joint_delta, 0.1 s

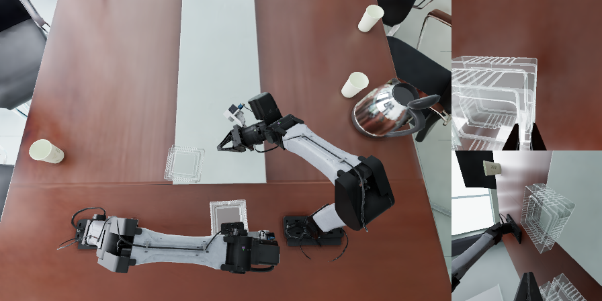R joints 32 96 62 -26 -56 37, 243 -38 146, -19 86 -48, 8 -47 -88, 2. L joints -96 126 109 -75 -8 -10, -24 -70 76, 14 1 -99, -99 -6 -14, 12. Camera 4 -40 874, 30 -2 -95, -1 -100 1

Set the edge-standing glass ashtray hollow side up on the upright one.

R500500500500500500501 L499509490509497490488
